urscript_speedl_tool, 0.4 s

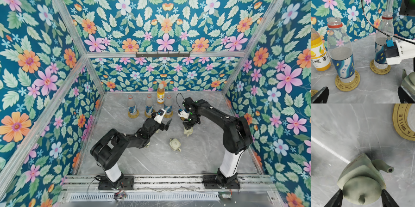R 229 800 436, -1 100 1, 77 0 64, 52. L 59 724 471, 61 18 77, 78 0 -62, 92. Camera 888, -1 78 63, 100 1 0

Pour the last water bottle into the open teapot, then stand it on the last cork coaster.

speedl(in_tool([0.001, -0.001, 0.001, 0.00, 0.00, 0.00]), a=5) # right
rq_move(143) # right
speedl(in_tool([0.002, 0.000, 0.001, 0.00, 0.01, 0.00]), a=5) # left
rq_move(0) # left
